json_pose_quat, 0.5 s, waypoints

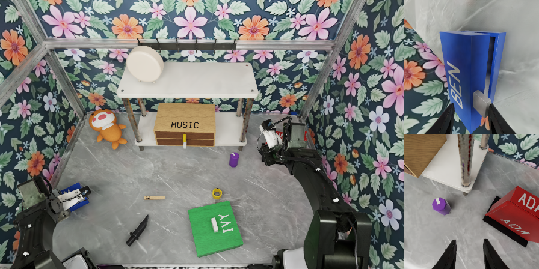R 390 -289 176, 65 21 -73, 37 -93 6, 33. L 216 457 85, 47 33 -82, -68 -45 -58, 42. Camera -130 -44 883, 64 -1 -76, 0 -100 1
{"right": {"position": [0.390, -0.289, 0.176], "rotation": [0.040, -0.910, -0.185, -0.368], "gripper": 0.033}, "left": {"position": [0.216, 0.457, 0.085], "rotation": [0.268, -0.841, 0.448, -0.139], "gripper": 0.042}}

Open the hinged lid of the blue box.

{"right": {"position": [0.343, -0.202, 0.172], "rotation": [0.114, -0.867, -0.375, -0.308], "gripper": 0.034}, "left": {"position": [0.257, 0.483, 0.121], "rotation": [0.187, -0.863, 0.458, -0.100]}}
